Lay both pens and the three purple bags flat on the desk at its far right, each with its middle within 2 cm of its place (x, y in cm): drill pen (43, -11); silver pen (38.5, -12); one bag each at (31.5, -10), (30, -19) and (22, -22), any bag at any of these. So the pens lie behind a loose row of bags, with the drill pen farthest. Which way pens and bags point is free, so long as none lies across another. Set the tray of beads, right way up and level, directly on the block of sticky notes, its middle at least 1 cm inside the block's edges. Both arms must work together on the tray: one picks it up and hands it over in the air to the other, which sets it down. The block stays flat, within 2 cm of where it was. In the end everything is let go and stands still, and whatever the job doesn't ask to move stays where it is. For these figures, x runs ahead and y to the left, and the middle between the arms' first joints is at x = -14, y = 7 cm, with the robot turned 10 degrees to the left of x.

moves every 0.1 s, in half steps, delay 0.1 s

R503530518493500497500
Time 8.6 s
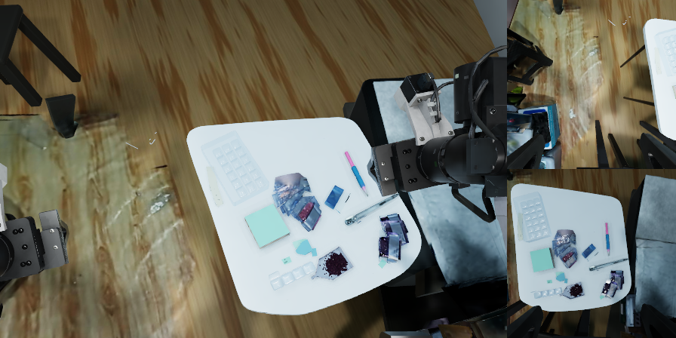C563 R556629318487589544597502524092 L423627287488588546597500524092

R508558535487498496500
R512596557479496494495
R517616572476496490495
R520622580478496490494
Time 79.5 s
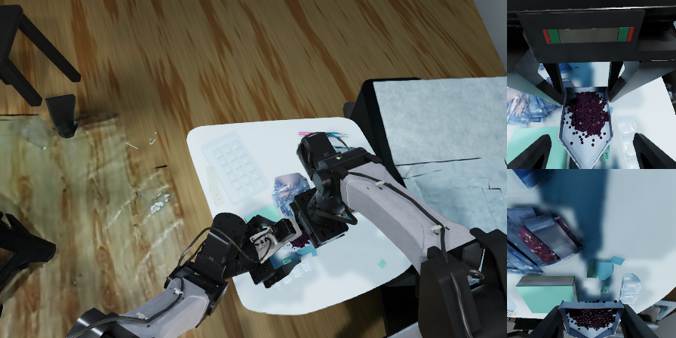C563 R528690309485598491546499411054 L520689303578551536542500409080

L509504517498492500500
L509504517496492501500
L507504517496492501500
L505504515496492501500
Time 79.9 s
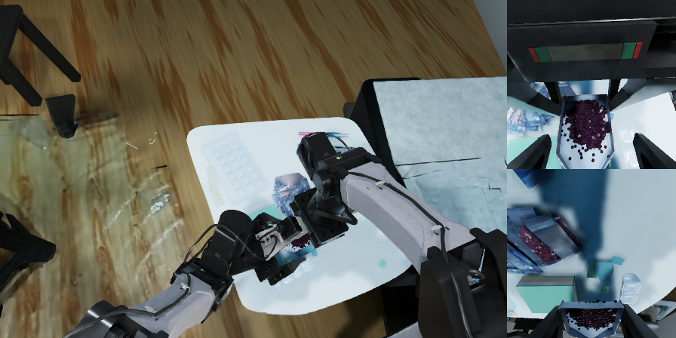C563 R528690309485598491546499411054 L522689304578551536541501409080

L504506513496492501500
L500506510494492501495
L498506511496490501495
L495504509496490501494
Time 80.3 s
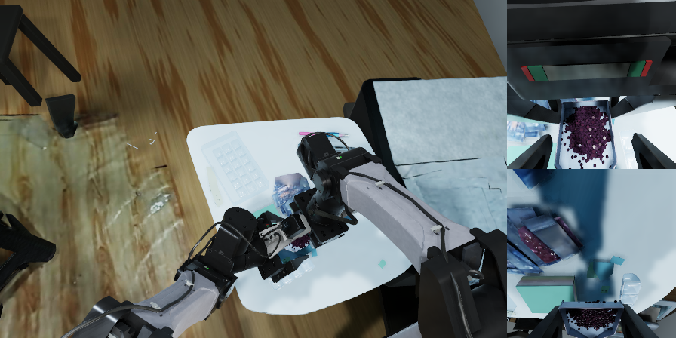C563 R528690309485598491546499411054 L524689305579551536541501409076

L495504509496490501494
L495506507496492501494
L495504509496492501494
L495504507496492501494
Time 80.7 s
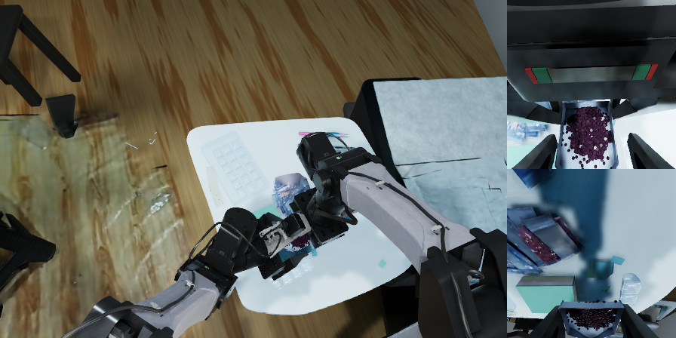C563 R528690309485598491546499411054 L524689305578551536542500409068

L497504505498494500494
L496502503498496500494
L498502502500500500494
L500502500500500500494
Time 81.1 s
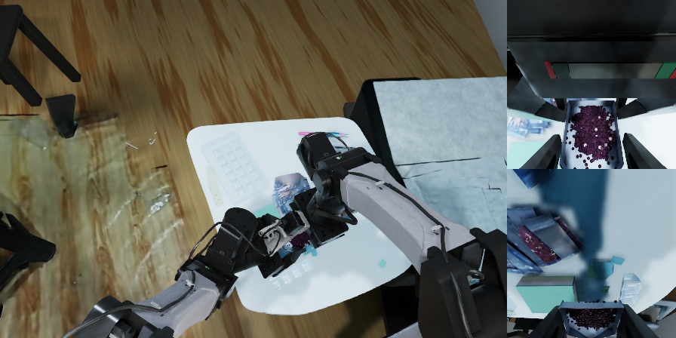C563 R528690309485598491546499411054 L523689306577551538545499411059

L500500500500500500494
L500498500500500500494
L500498498500502500494
L500498498500502500495
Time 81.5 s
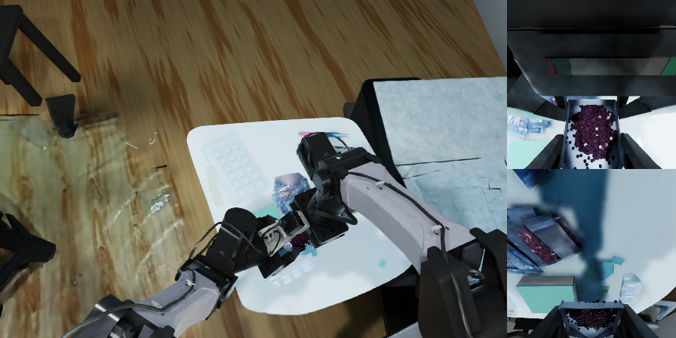C563 R528690309485598491546499411054 L523690306577552538545499411054

L500498498500502500495
L500498498500502500507
hold
hold
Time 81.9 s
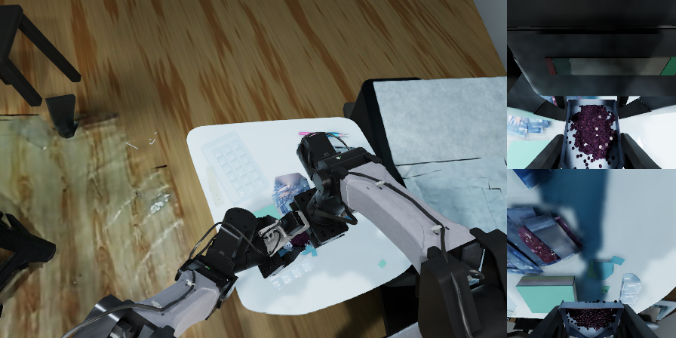C563 R528690309485598491546499411054 L523690306577552538545499411054

hold
R500500500500500500519
R500500500500500500519
R500500500500500500511
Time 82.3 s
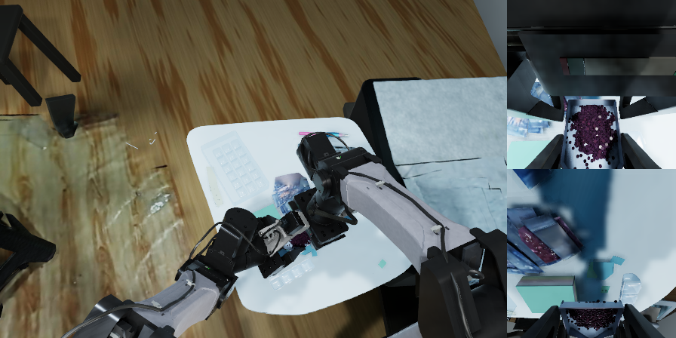C563 R528690309485598491546499411066 L523690306577552538545499411054

hold
hold
hold
R507492503
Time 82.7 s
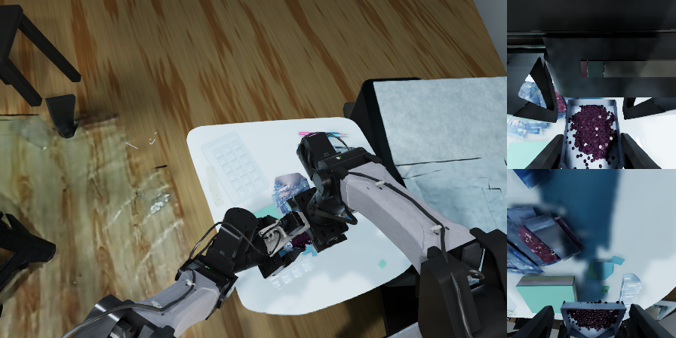C563 R528690309485598491546499411072 L523689306577552538545499410054

R514484508
R535464516500498500506 L488502512
R560450520498498498506 L474504523
R584430526495498497506 L452510539
R595420522491496497500 L434520550
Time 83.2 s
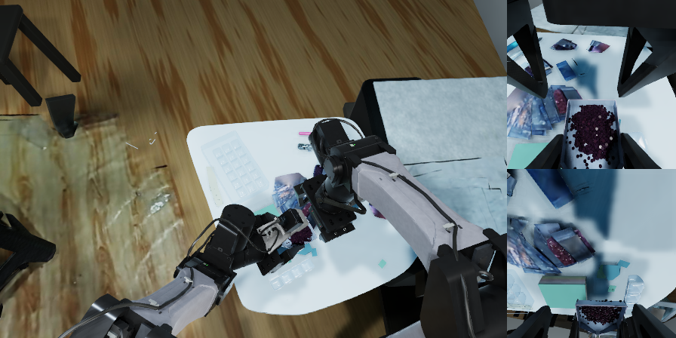C563 R533684315483598496544504410077 L522688308577551538544500410054

R587428509489492496500 L435534548
R577444497485490497500 L443548536494504503500
R546472476481490495500 L468556514494506503500
R525490467483490497500 L484558501494506503500
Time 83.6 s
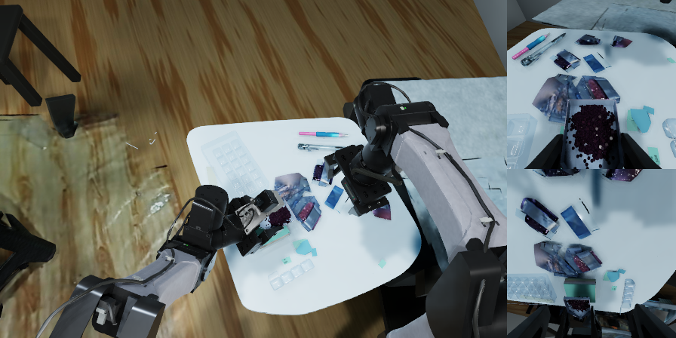C563 R545672324482598499543507410079 L512690317576550540546501411054

R512502465485492497500 L495550493496504501500
R509504470487494496500 L497538496
R508502474489498498500 L496526501
R508504478489498498500 L496522501
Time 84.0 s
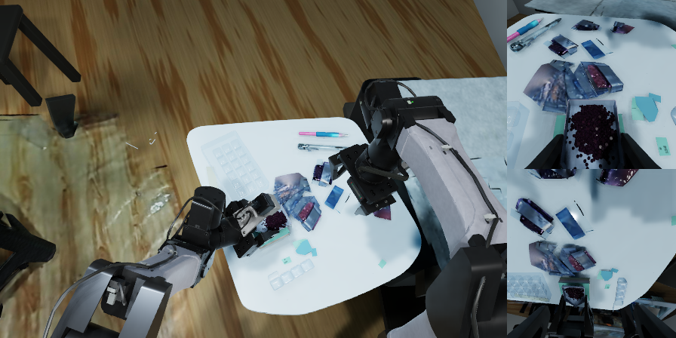C563 R546671322483598495546504411079 L511696317577552537545498410054

R507504483491498497500 L496520499
R508504486493500497500 L496520499
R506504491 L493518497
R505504495 L493518497
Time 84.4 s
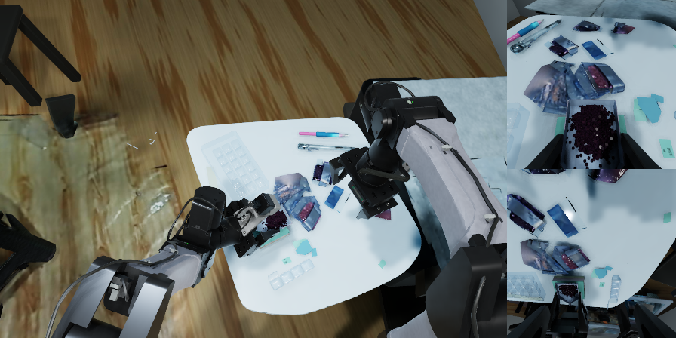C563 R547671320483598492547501412079 L511697317577552538544499410054

R504504497 L493518497
R504504499 L493518497
R504504499 L493516495
R504502499 L495512493
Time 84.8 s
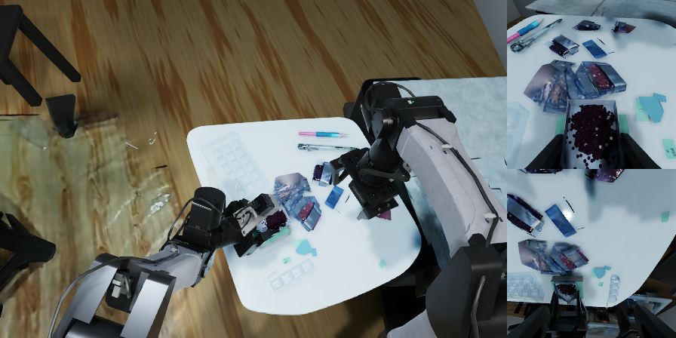C563 R547671319483598491547500412079 L511698318577551538544499410054

L497508492
L499506494
L499504496
L499504496
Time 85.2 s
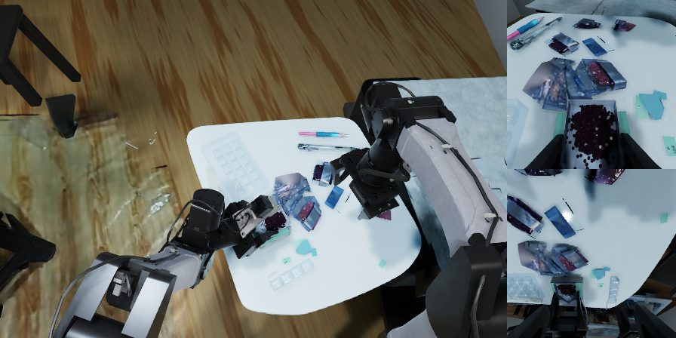C563 R547671320484598491547500412079 L510699317577551538545499410054

L500504498
hold
hold
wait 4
L500502498498500500524
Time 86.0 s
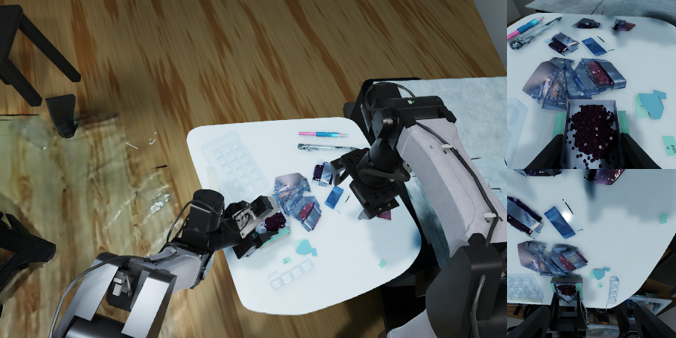C563 R548672319484598491547499412079 L510699317577551538544499410054

L500502498498500500524
L498502500498500502513
L498502500
hold
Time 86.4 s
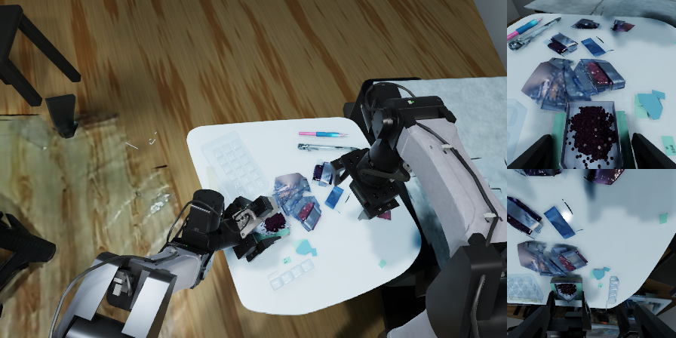C563 R548672319484598491547499412079 L510699317578551538544499410077

hold
L498494500498498502511
L498486500498498500511
L494464499498498500505
L492434501
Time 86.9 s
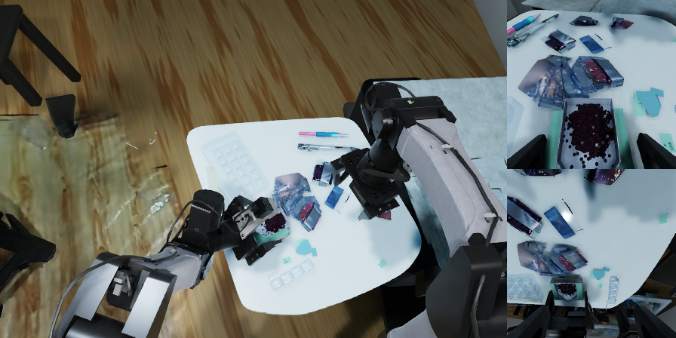C563 R548672319484598491547499412079 L510700316577552536544498410087

L470402493
L453378486508500499500
L439378478508500497500
L435396465
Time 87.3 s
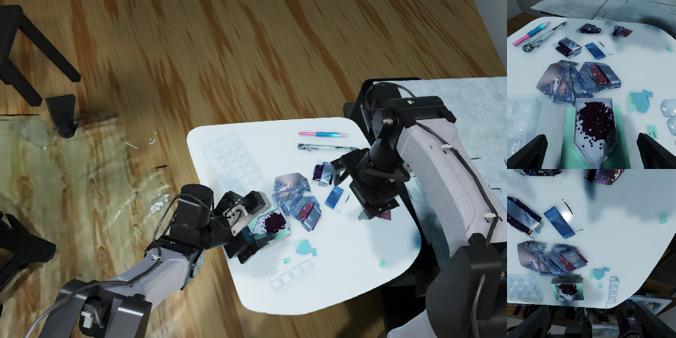C563 R548672319484598491547499412079 L504688315576553539546499411087

L461436464500506498500
L484468468498508498500
L504484477498508498500
L507482484500508498500
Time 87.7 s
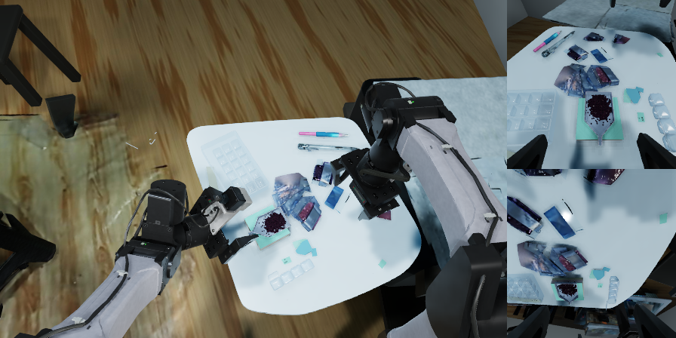C563 R548672319484598491547499412079 L497680313575553539547499412087

L506478491504506497500
L507474493506506497500
L508474497506504497500
L506476499506502497500
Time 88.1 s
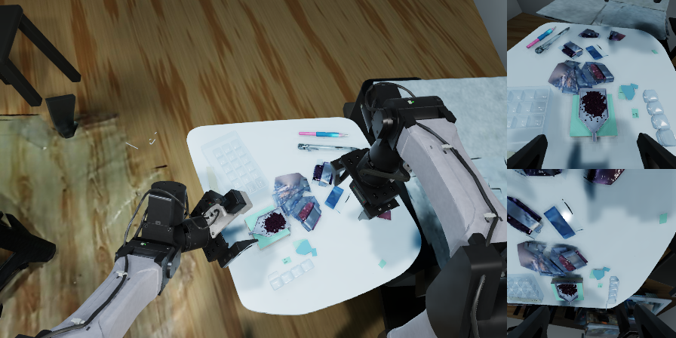C563 R548672319484598491547499412079 L497680311576553537545497411087

L504484501
L501492504
L501496504
L501496504
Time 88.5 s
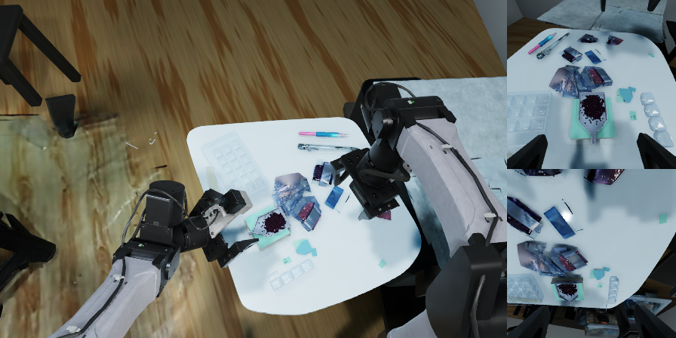C563 R548672319484598491547499412079 L498678311577552537545498410087

L501496504
L501496504
L501496504
L501496504
L501496504
L501496504
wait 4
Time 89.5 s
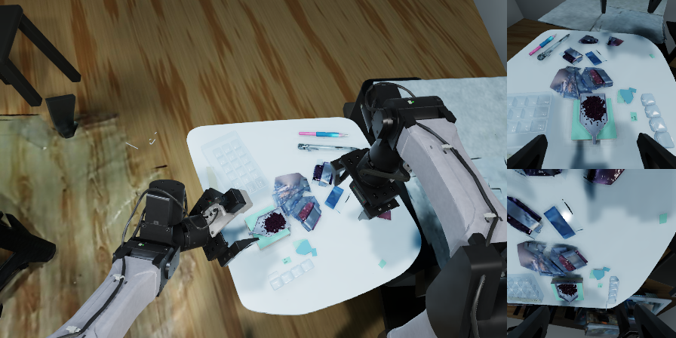C563 R548672319484598491547499412079 L498678311577552538545499410087

hold
hold
hold
hold
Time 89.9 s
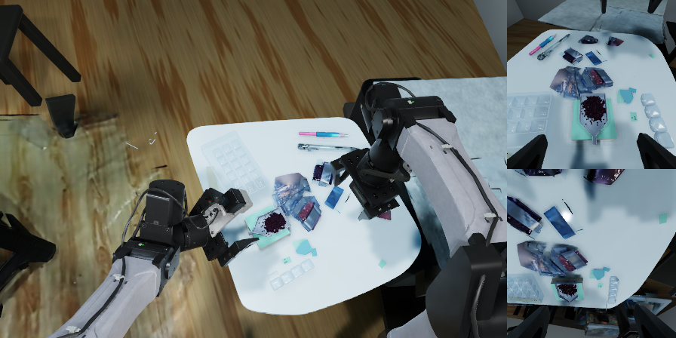C563 R548672319484598491547499412079 L498678311577552538545499411087

hold
hold
hold
hold
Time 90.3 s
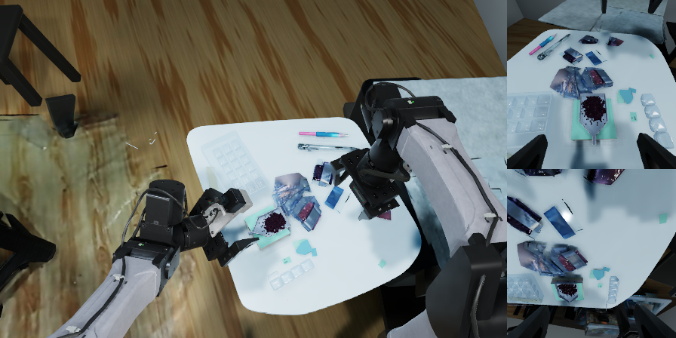C563 R548672319484598491547499412079 L498678311577552538545498411087

done
